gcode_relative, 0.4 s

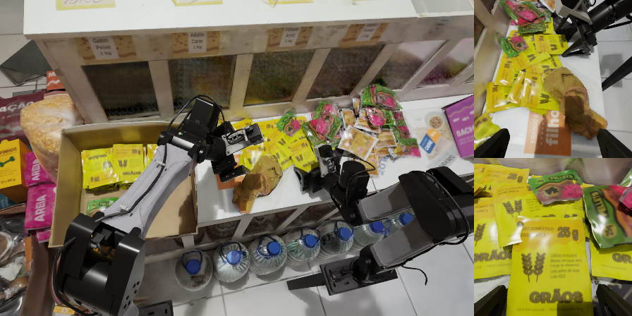R 338 -268 17, 84 20 -50, 24 -97 2, 91. L 336 -21 165, 10 -73 -68, -100 -6 -8, 91. Camera 19 134 815, 42 -19 -89, -21 -97 11

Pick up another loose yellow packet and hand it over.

T1 G91 G1 X0.0 Y0.0 Z0.0 A0.0 B0.0 C0.0 S92.0
T2 G91 G1 X0.5 Y-0.7 Z-0.4 A-0.1 B0.0 C0.1 S91.9
